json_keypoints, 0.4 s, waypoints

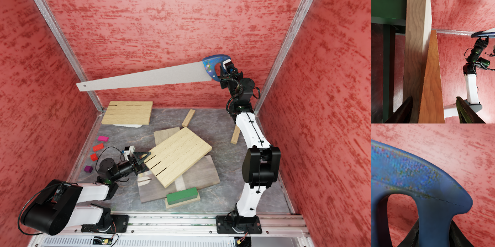R 566 -240 469, 91 29 31, 16 -91 39, 28. L 260 118 160, 54 -84 -4, 9 2 100, 53. Camera -124 -61 885, 64 0 -77, 1 -100 0
{"right": {"points": [457.8, -274.5, 431.9, 562.7, -217.9, 459.7, 570.2, -261.6, 478.4]}, "left": {"points": [194.6, 218.9, 164.7, 263.0, 118.7, 196.5, 256.2, 117.6, 123.8]}}

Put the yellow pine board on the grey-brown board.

{"right": {"points": [457.9, -274.4, 431.7, 565.0, -230.5, 465.0, 568.2, -249.0, 472.9]}, "left": {"points": [194.6, 218.9, 165.0, 262.7, 118.7, 195.6, 256.5, 117.6, 125.9]}}
